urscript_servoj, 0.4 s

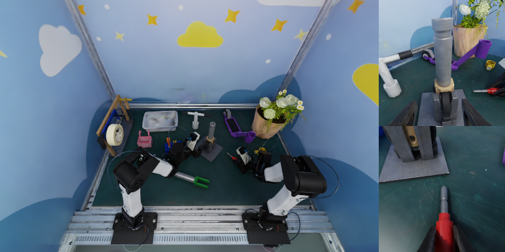R joints -5 96 18 36 -37 -27, 320 -231 18, 65 54 -53, 63 -77 -2, 20. L joints -39 106 38 62 6 0, 364 -10 150, 71 -70 -9, -70 -71 -1, 58. Camera -142 54 870, 65 0 -76, 0 -100 0
servoj([-0.0871, 1.6727, 0.3149, 0.6217, -0.6408, -0.4745]) # right
rq_move(200) # right
servoj([-0.6766, 1.8445, 0.6662, 1.0767, 0.1041, 0.0084]) # left
rq_move(97) # left

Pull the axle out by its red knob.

servoj([-0.0836, 1.7205, 0.3114, 0.6877, -0.6342, -0.4762]) # right
rq_move(214) # right
servoj([-0.7151, 1.9774, 0.6784, 1.2781, 0.0438, -0.0064]) # left
rq_move(94) # left
